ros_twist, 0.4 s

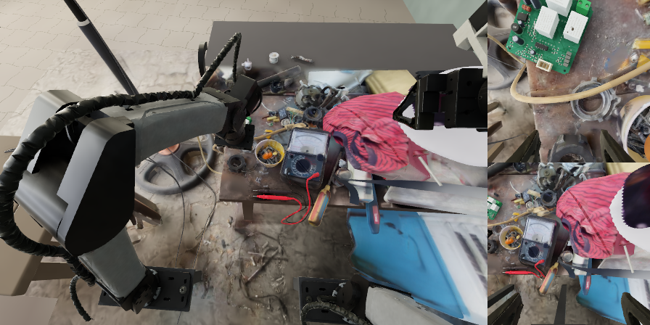R 279 -274 323, 49 0 -87, 1 -100 1, 93. L 390 44 52, 33 -3 -94, -9 -100 0, 57. Camera 61 -4 564, 45 5 -89, 6 -100 -2

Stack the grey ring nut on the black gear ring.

right_twist: {linear: {x: 0.000, y: 0.000, z: 0.000}, angular: {x: 0.00, y: 0.00, z: 0.00}}
right_gripper: {position: 0.093}
left_twist: {linear: {x: 0.001, y: -0.001, z: -0.001}, angular: {x: 0.00, y: 0.00, z: 0.00}}
left_gripper: {position: 0.048}
